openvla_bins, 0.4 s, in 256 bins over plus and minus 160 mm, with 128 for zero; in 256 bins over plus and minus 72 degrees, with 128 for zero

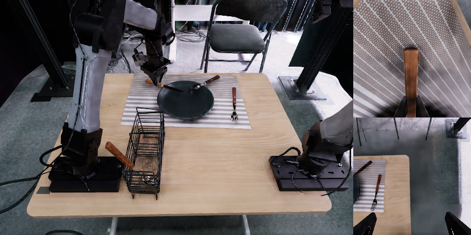R 418 -265 568, -1 22 98, 100 1 1, 95. L -78 -141 845, 0 67 74, 65 -57 51, 13. Camera 562, 1 -67 -74

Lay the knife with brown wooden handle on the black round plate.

128 128 128 128 128 128 255 139 112 93 133 135 136 0
